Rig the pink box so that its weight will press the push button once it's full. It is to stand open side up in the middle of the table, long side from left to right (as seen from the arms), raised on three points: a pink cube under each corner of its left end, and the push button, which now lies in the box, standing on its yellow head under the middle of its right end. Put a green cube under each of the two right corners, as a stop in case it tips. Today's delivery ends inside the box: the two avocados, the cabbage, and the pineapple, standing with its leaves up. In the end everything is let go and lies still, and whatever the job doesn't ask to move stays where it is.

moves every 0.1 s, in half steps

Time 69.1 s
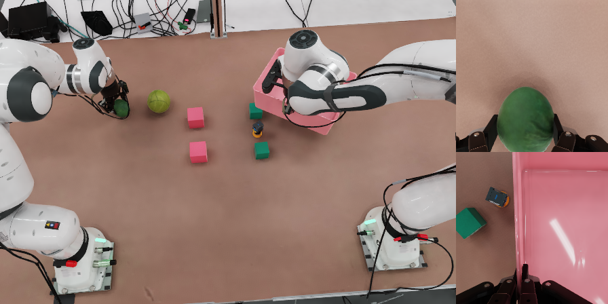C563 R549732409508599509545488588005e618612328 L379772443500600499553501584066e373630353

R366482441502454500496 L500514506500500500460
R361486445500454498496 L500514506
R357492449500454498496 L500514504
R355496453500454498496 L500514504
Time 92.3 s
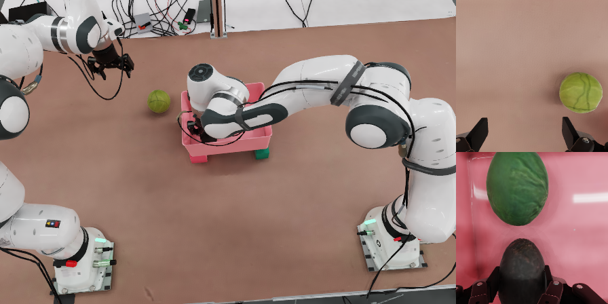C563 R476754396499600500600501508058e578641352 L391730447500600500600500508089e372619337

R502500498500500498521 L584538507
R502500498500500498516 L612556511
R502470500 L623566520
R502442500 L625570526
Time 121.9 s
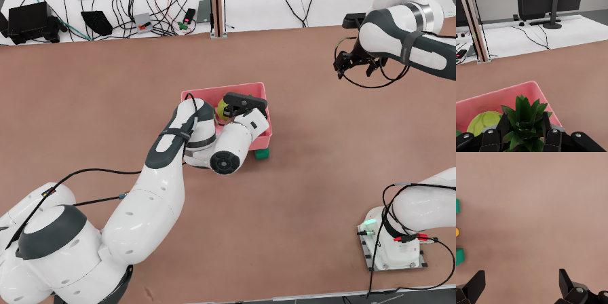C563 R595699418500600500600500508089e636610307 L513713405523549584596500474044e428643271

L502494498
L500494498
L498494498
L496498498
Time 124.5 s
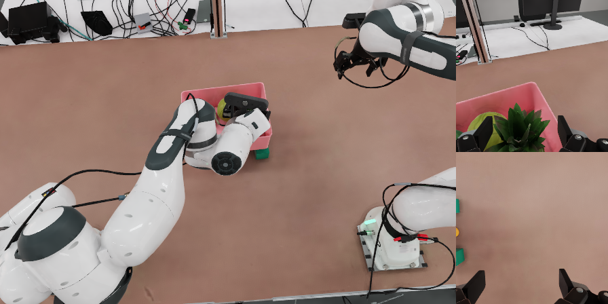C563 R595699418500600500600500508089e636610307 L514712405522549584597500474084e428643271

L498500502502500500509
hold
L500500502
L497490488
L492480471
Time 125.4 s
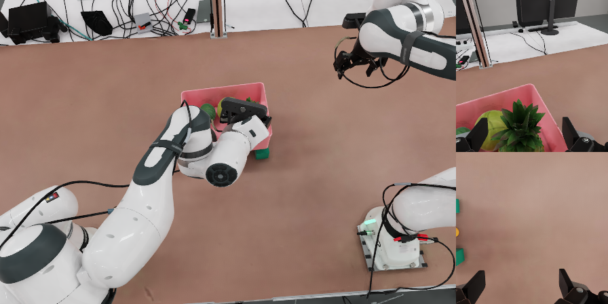C563 R595699418500600500600500508089e636610307 L512703395524546586596501473089e420641261

L413430390482498505500
L396438405474498506500
L390456431465498508500
L393474447461500508500
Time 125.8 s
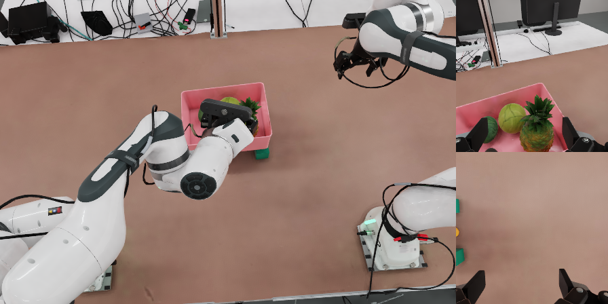C563 R595699418500600500600500508089e636610307 L498688382522551584597501474089e399631253

L410488460463500508500
L424496465467502508500
L442498468473502508500
L454496471480500507500
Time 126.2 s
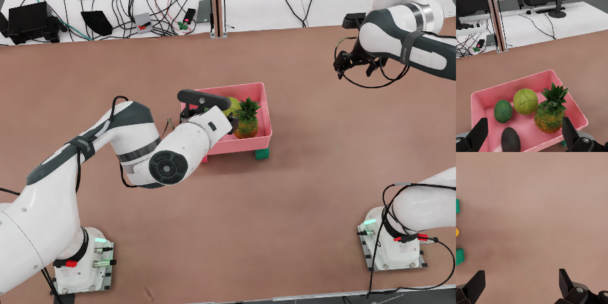C563 R595699418500600500600500508089e636610307 L486684378521562576596499474089e383623256

L473500478486500505500
L487506483490500505500
L495510490494498504500
L497512492494498504500
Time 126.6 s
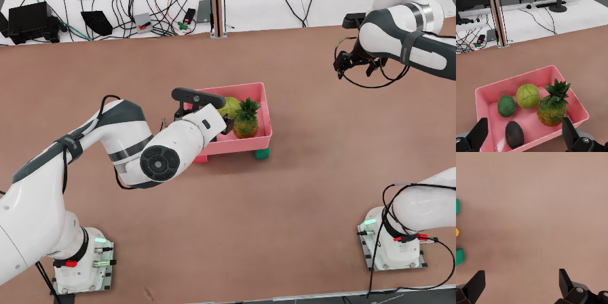C563 R595699418500600500600500508089e636610307 L484683377521564574596499473089e379622257

L498512494494498504500
L498510494496498504500
L502508494
L504504494
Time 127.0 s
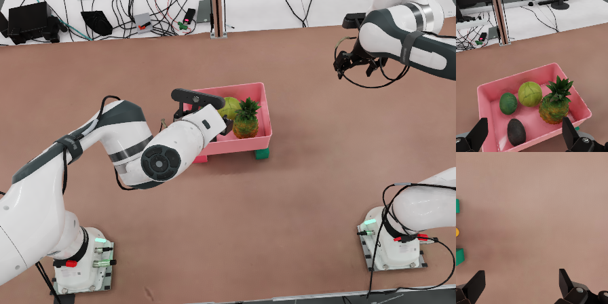C563 R595699418500600500600500508089e636610307 L483684376519565573597500474089e379622256

L506502496
L506500498
L506498500
L506496500
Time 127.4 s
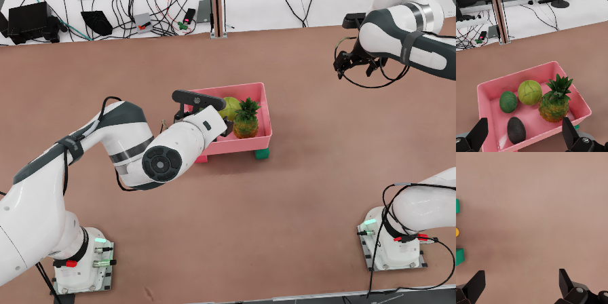C563 R595699418500600500600500508089e636610307 L483685376519566573597501474089e379622256

L504496502
L502498502
hold
hold
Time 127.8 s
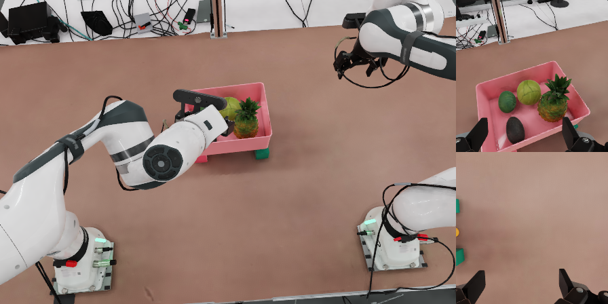C563 R595699418500600500600500508089e636610307 L484684375519566573597500474089e379622257

hold
hold
hold
hold
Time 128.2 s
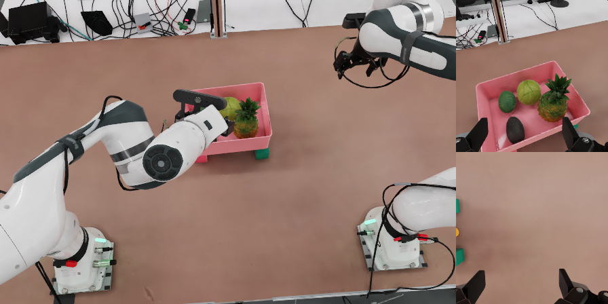C563 R595699418500600500600500508089e636610307 L484684375519566573597500474089e379622257

hold
hold
hold
hold
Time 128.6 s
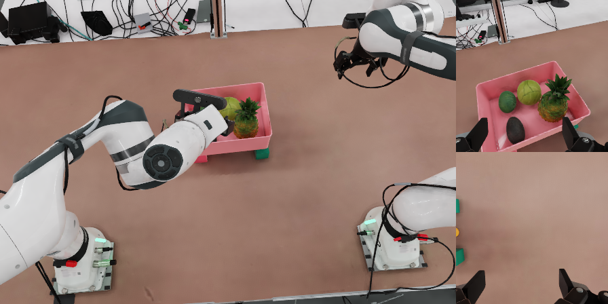C563 R595699418500600500600500508089e636610307 L484684376519566573597500474089e379622257

hold
hold
hold
hold
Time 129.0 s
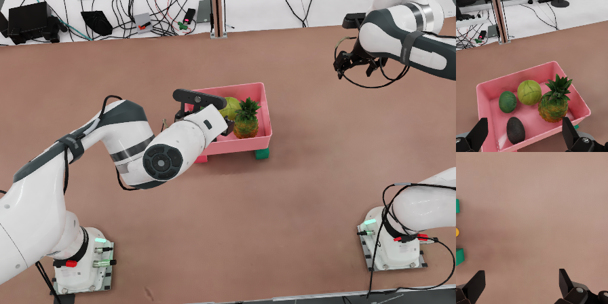C563 R595699418500600500600500508089e636610307 L484684376519566573597500474089e379622257

done
